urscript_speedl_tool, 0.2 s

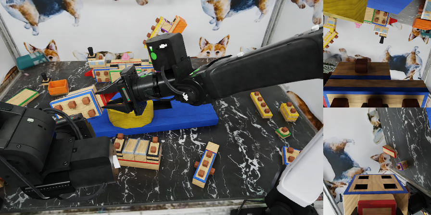R -136 312 380, -95 30 7, 27 92 -28, 31. L -187 326 323, -12 29 95, -96 21 -19, 13. Camera 505, 0 67 74, 100 0 0

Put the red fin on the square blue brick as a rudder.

speedl(in_tool([0.010, 0.004, -0.003, 0.00, -0.21, 0.02]), a=5) # right
rq_move(255) # right
speedl(in_tool([0.030, 0.014, 0.003, 0.25, 0.31, -0.05]), a=5) # left
rq_move(255) # left
